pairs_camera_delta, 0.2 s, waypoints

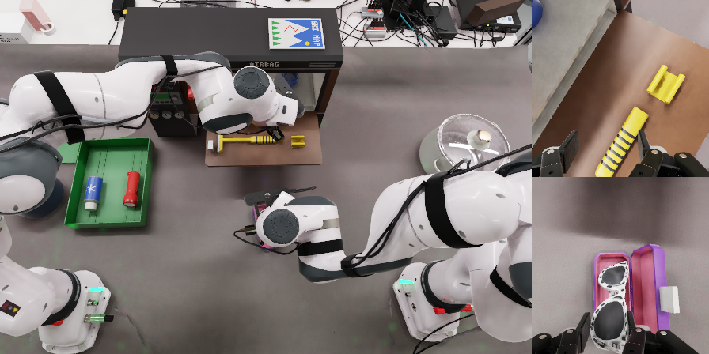R 5 150 960, -7 16 99, 98 -17 10, 43. L 13 -151 976, 12 11 99, 55 82 -16, 66. Camera 1049, 3 -39 -92

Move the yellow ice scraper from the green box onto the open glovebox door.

R: position x=+0 y=+8 z=+30 rotation rx=-0.2 ry=+0.1 rz=-0.1 grip=-18 | L: position x=-8 y=-15 z=-5 rotation rx=+10.2 ry=+0.9 rz=-19.7 grip=+1
